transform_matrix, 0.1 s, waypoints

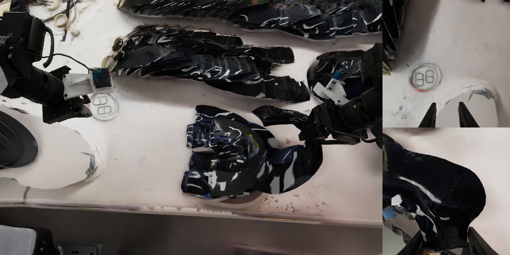R 306 -235 97, -12 41 -90, 9 -90 -42, 55. L 306 264 128, 19 -34 -92, -95 -31 -9, 30. Camera 18 13 723, 41 3 -91, 11 -99 2
right matrix: 0.989 0.089 -0.116 0.306 0.130 -0.901 0.414 -0.235 -0.068 -0.424 -0.903 0.097; gripper: 0.055
left matrix: 0.251 -0.948 0.195 0.306 -0.891 -0.305 -0.337 0.264 0.379 -0.089 -0.921 0.128; gripper: 0.030

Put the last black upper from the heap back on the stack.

right matrix: 0.999 0.021 -0.047 0.292 0.040 -0.890 0.455 -0.179 -0.032 -0.456 -0.889 0.103; gripper: 0.052
left matrix: 0.244 -0.952 0.184 0.307 -0.893 -0.294 -0.340 0.264 0.377 -0.082 -0.922 0.128
